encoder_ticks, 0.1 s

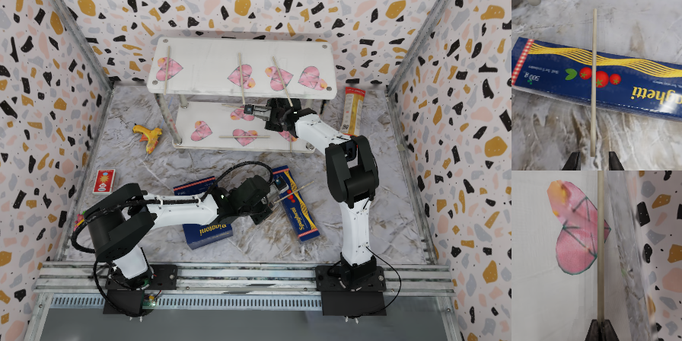R joints 22 126 94 -12 -7 -62, 537 -61 106, 63 38 -68, 77 -19 61, 4. L joints -61 99 51 -2 -2 -2, 215 -68 74, 35 -56 -75, -85 -53 0, 23. Camera -125 -13 946, 46 -1 -89, 0 -100 1
2301,3477,3118,1911,1971,1342,4,1359,3169,2630,2027,2021,2028,23

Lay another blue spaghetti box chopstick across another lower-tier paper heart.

2309,3500,3120,1943,1978,1354,0,1367,3176,2626,2052,2034,2041,24
